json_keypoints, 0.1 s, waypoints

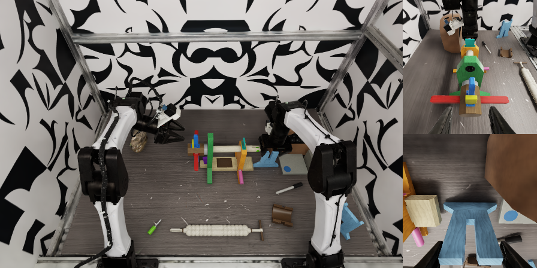R 403 -224 103, -2 -1 -100, 1 -100 1, 66. L 402 135 237, 1 -91 -42, -100 -1 0, 43. Camera -126 59 882, 63 0 -78, 0 -100 0
{"right": {"points": [405.4, -223.0, 223.1, 402.8, -180.6, 102.9, 403.7, -266.7, 103.4]}, "left": {"points": [400.6, 243.3, 287.5, 370.4, 134.3, 236.5, 433.1, 134.9, 236.6]}}

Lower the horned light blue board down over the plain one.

{"right": {"points": [399.3, -222.1, 266.7, 398.4, -179.4, 146.6, 399.6, -265.2, 146.8]}, "left": {"points": [401.3, 242.9, 286.8, 370.2, 134.0, 236.1, 433.8, 134.3, 236.2]}}
